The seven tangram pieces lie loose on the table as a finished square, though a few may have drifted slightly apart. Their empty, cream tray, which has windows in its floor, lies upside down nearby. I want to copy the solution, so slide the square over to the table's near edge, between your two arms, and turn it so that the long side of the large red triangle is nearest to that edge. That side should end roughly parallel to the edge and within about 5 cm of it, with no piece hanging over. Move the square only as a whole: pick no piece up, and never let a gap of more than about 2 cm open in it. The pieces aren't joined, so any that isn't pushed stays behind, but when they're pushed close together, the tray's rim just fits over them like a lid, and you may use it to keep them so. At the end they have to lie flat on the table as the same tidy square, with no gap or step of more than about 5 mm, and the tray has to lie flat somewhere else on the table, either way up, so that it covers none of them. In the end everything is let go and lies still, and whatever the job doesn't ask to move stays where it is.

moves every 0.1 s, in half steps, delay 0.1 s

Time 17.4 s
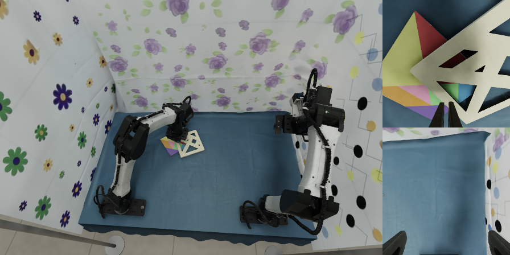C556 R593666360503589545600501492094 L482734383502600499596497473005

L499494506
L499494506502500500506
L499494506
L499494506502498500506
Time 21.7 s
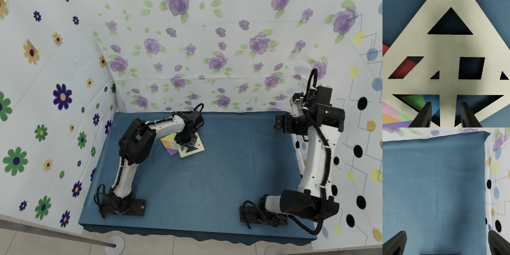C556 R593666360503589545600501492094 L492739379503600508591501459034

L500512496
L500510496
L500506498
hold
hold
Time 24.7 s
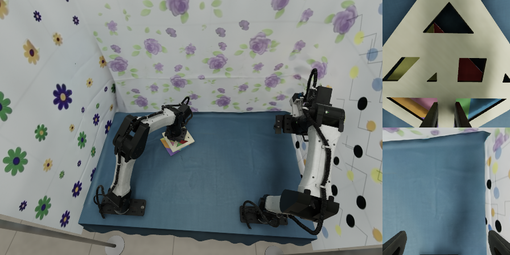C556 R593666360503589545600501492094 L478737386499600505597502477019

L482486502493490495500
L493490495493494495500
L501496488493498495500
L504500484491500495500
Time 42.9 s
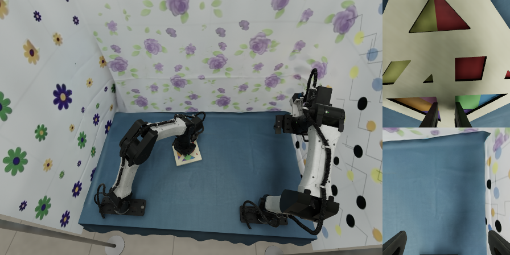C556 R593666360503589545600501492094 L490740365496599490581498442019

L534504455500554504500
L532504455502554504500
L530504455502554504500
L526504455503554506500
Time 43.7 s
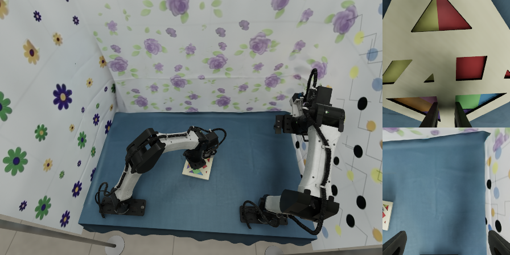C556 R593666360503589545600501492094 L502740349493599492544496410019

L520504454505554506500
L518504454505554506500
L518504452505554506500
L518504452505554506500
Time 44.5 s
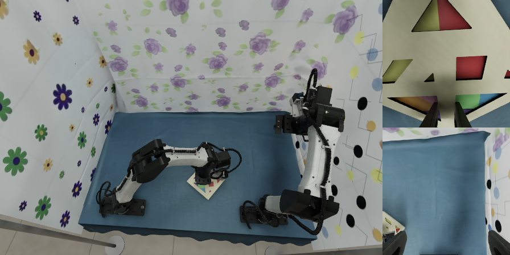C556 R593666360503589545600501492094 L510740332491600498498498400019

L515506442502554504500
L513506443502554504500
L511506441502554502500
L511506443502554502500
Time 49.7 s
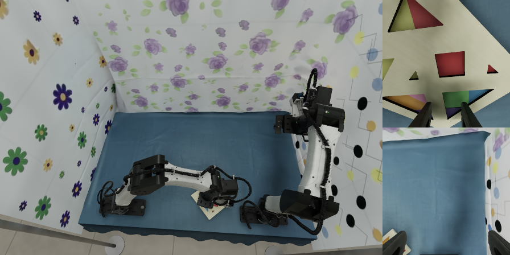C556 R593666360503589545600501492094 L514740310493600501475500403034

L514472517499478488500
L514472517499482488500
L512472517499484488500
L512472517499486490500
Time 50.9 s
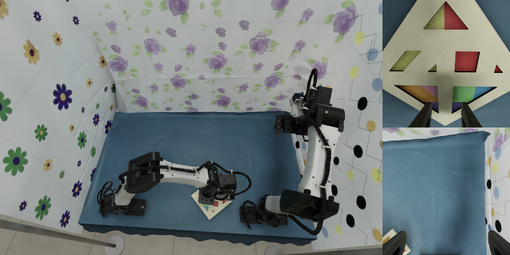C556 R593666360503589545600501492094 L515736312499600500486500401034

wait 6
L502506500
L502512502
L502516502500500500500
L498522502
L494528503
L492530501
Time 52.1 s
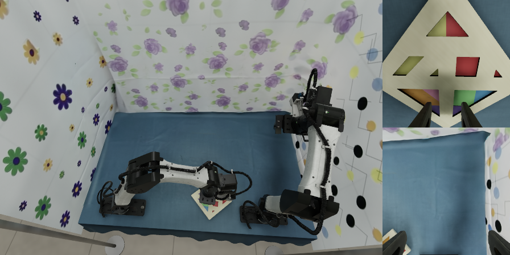C556 R593666360503589545600501492094 L517736312501600500486501401034

L488532501499500508500
L484532499499500510500
L482532500499500510500
L480532500499500510500
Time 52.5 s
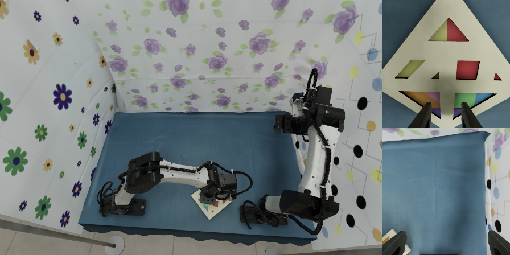C556 R593666360503589545600501492094 L518736312503600501486501401034

L480532500499500510500
L480532500499500510500
L482528500499500510500
L486524501499500508500
L490518501499500506500
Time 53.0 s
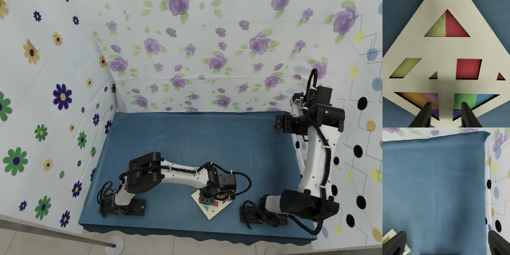C556 R593666360503589545600501492094 L516738312501600500486500401034

L494510501
hold
hold
hold
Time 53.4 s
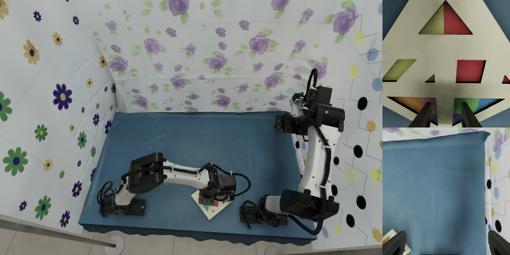C556 R593666360503589545600501492094 L516740312499600500486500401034

L500502502500500500495
L500502502500500500495
L500502500500500500495
L500502500500500500495
L500502500500500500495
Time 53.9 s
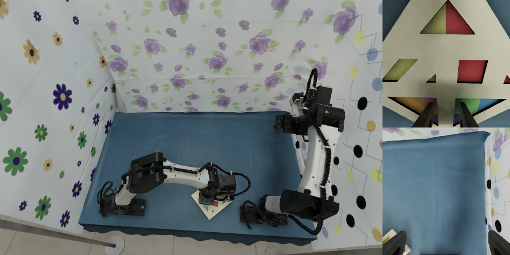C556 R593666360503589545600501492094 L516740312499600500486500401028

L500502500500500500495
L500502500500500500495
L500502500500500500495
L500500500500500500495
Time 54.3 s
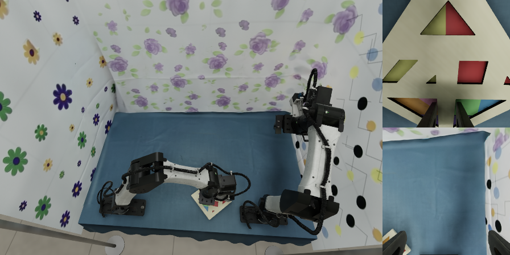C556 R593666360503589545600501492094 L516741312499600500486500401022

L500500500500500500495
L500500500500500500495
L498500500500500500495
L498500500500500500495
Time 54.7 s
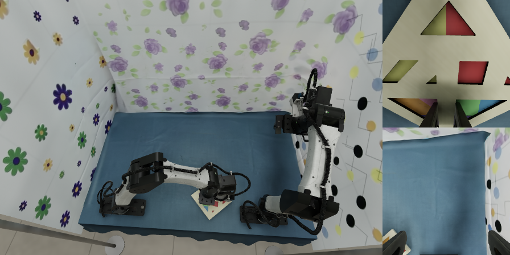C556 R593666360503589545600501492094 L516741312499600500486500401019

L500500498500504500508
L499500494500508500500
L499500490500516500500
L501500486500524500500
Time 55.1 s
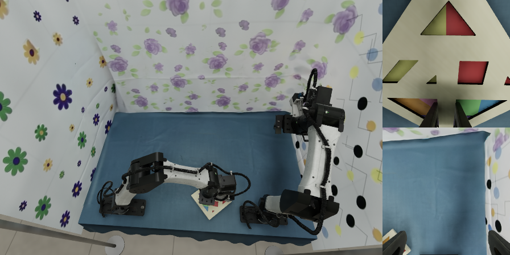C556 R593666360503589545600501492094 L516741312499600500485500401019

L500500478500536502500
L502500474500544500500
L501500468500550500500
L503500464500552500500
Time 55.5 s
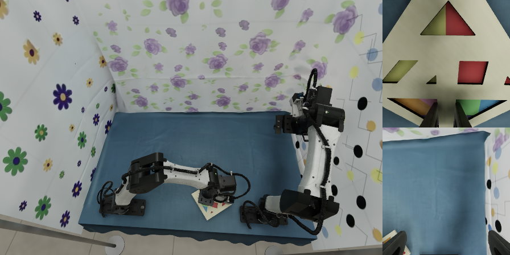C556 R593666360503589545600501492094 L516741312499600500473500404019

L502500462500554502500
L500500460500554502500
L501500468500542502500
L499500470500538500500
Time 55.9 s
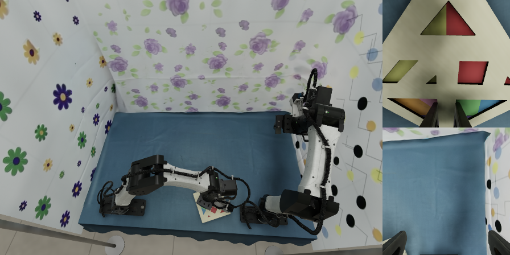C556 R593666360503589545600501492094 L516741308499600500452500412019

L499500470500538502500
L499500470500536502500
L499500470500536500500
L499500470500536500500
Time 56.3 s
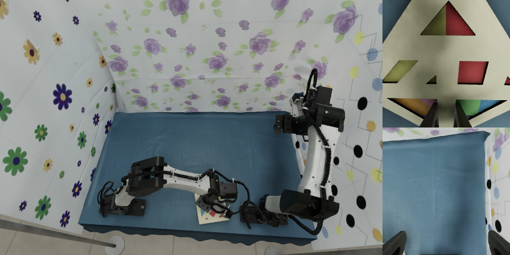C556 R593666360503589545600501492094 L516741306499600500439500421019

L499500472500532500500
L498500474500528502500
L498500476500520502500
L498500480500514502500
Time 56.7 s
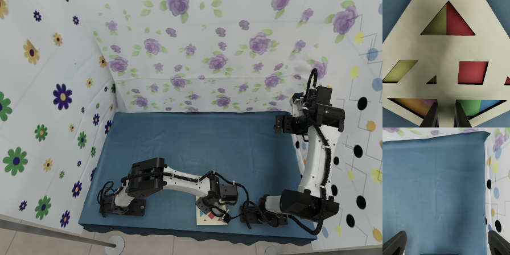C556 R593666360503589545600501492094 L517741304499600500430500429019

L498500482500510502500
L499500484500508502500
L499500484500506502500
L499500486
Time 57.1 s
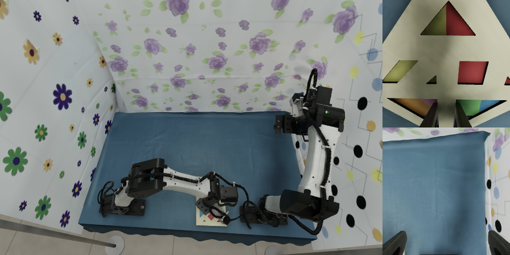C556 R593666360503589545600501492094 L517741303499600500428500431019

L497500490
L498500496
hold
hold
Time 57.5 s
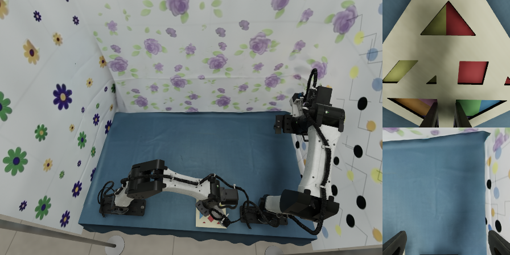C556 R593666360503589545600501492094 L517741302499600500426500432019

hold
L504480502499500494506
L510460501499500488500
L514448501499500484500
L516434501500500480500
L510426525500500482500
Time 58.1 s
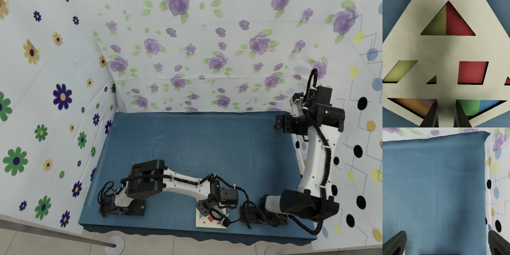C556 R593666360503589545600501492094 L517741302499600500426500433019

L501418550499500486500
L491428577499500490500
L487438598499498492500
L487446598501498490500
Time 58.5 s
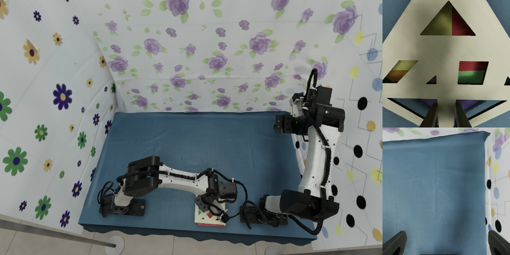C556 R593666360503589545600501492094 L515737307500600500425499433019

L488450591501500490500
L488454589501502490500
L488458587501502490500
L486466592501502490500
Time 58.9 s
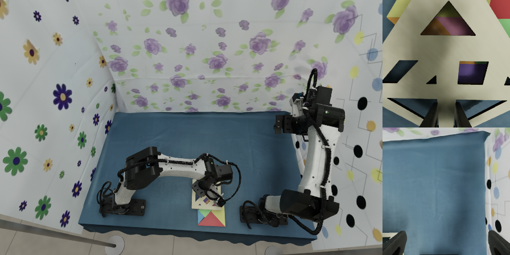C556 R593666360503589545600501492094 L512736321497600499426497432019

L488474587501502490500
L491480579503502492500
L496480561503502492500
L501490550503502492500
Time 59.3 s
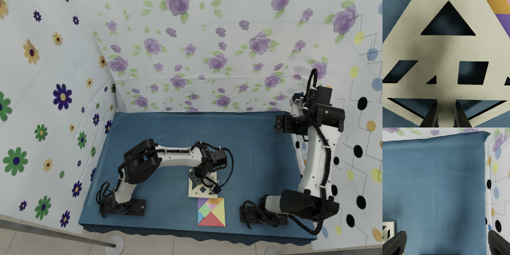C556 R593666360503589545600501492094 L508736333497600498426497432019

L502496546503502494500
L502502546503500494500
L504504546503498494500
L510500541503498492500
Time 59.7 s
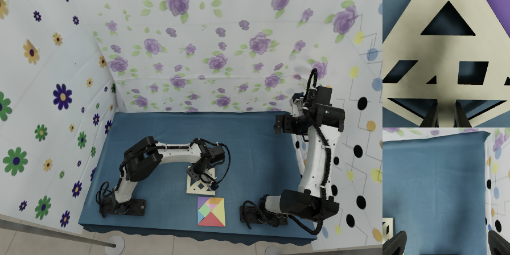C556 R593666360503589545600501492094 L506738337496600497425495434019

L513498537505498491500
L515500533505498489500
L515502533505496489500
L511506531505496491500
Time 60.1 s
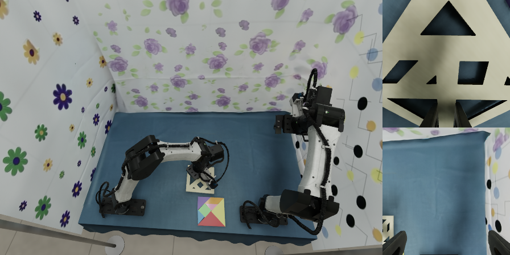C556 R593666360503589545600501492094 L506740339496600497425495435019

L509506529505496491500
L506504526503496494500
L504502524503494494500
L502500522504494496500
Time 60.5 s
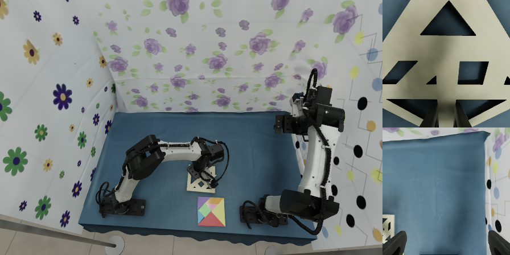C556 R593666360503589545600501492094 L507740340497600498424496435019

L502500522504494496500
L502500522504494496500
L502500520504494496500
L503500514
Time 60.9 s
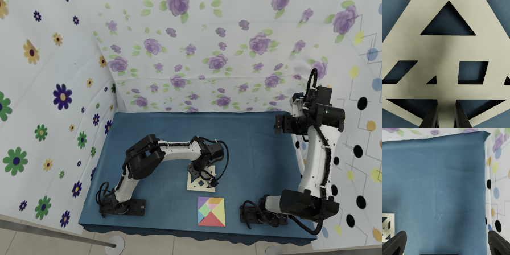C556 R593666360503589545600501492094 L507741341498600498425497434019

L503498506
hold
hold
L502498502502500500516
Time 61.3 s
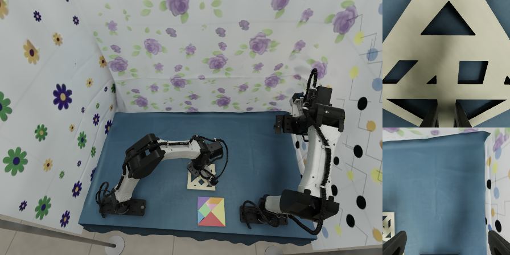C556 R593666360503589545600501492094 L507741343499600499426498433019

L502498500502500500516
L500498500500500500511
hold
L496498498
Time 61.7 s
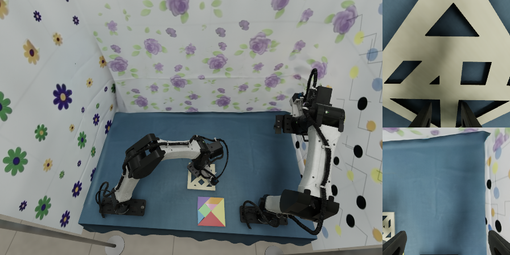C556 R593666360503589545600501492094 L508741343500600499426499433034

L496498498
L502472502503500494500
L511444505507500485500
L516432478507490487500
L522422454507480489500
L521430428503472494495
L517444406500470500495
L514452410500466500495
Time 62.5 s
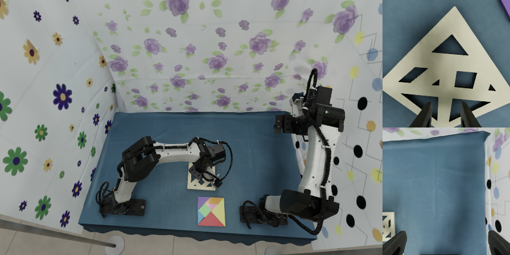C556 R593666360503589545600501492094 L511735336503600501431503428031

L512454415500462500495
L514452416502458498495
L514452418502458498495
L518454418502458496495
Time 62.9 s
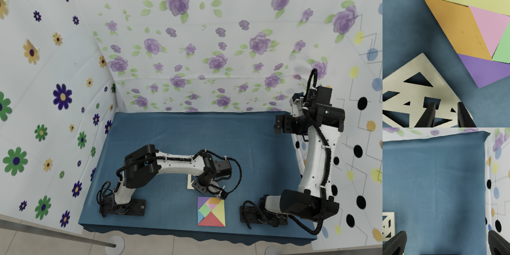C556 R593666360503589545600501492094 L512735321499600500442499418025

L518458418502458496495
L516462416500458496495
L516470412500458496495
L516476410498458498495
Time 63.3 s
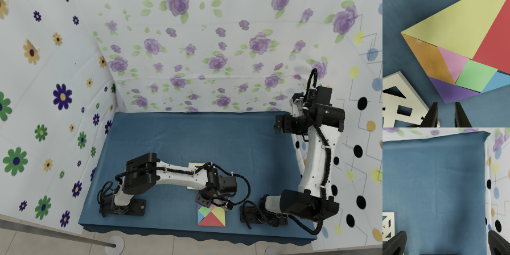C556 R593666360503589545600501492094 L515733307498600500457499410018

L518482412498458498495
L518492412498458500495
L514506412496460502495
L509514419494462505495
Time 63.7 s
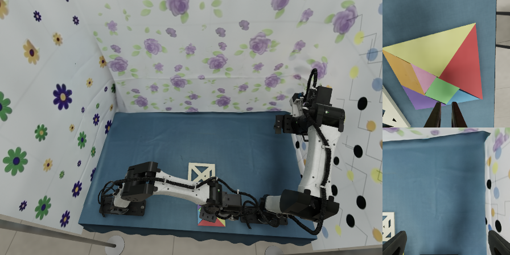C556 R593666360503589545600501492094 L518732294500600500473500404012

L508510437494468505495
L511506447494474501495
L514506453494478499495
L512508455494482499500
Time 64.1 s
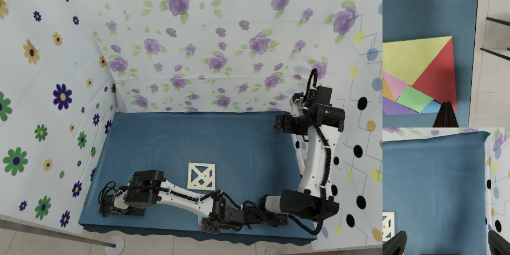C556 R593666360503589545600501492094 L518735285498600500487500401000

L514508457494486499500
L518506460494488497500
L521498468493492495509
L522500476493494495500
